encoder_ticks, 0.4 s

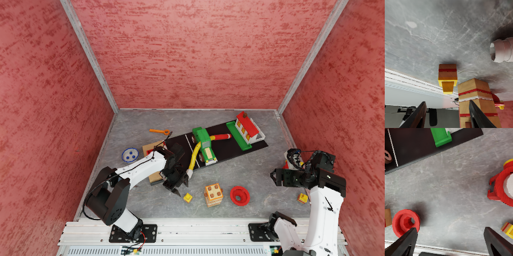R joints -29 50 55 -72 -21 -24, 185 -335 184, 50 14 -86, 4 -99 -14, 84. L joints -34 90 58 -60 30 -86, 163 93 77, -30 -40 -87, 79 -61 0, 53. Camera -119 58 886, 63 -1 -78, -1 -100 1
1722,2613,2670,1230,1804,1771,84,1665,3072,2708,1369,2384,1068,53

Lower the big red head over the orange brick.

1497,2672,2656,1310,1692,1588,84,1664,3072,2707,1369,2384,1068,52
